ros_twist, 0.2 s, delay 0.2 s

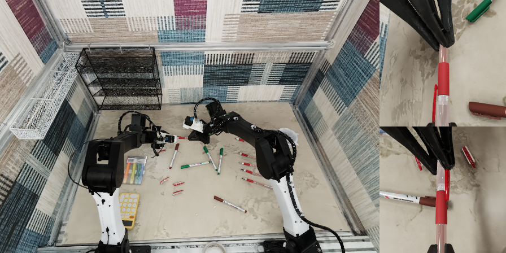R 468 43 77, 8 76 -65, 100 -10 1, 8. L 473 137 78, 35 -78 -53, -77 9 -63, 12. Camera -113 56 880, 63 -1 -78, -3 -100 -1

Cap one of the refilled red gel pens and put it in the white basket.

right_twist: {linear: {x: 0.000, y: 0.000, z: 0.001}, angular: {x: 0.00, y: 0.00, z: 0.00}}
right_gripper: {position: 0.000}
left_twist: {linear: {x: 0.000, y: 0.000, z: 0.000}, angular: {x: 0.00, y: 0.00, z: 0.00}}
left_gripper: {position: 0.000}
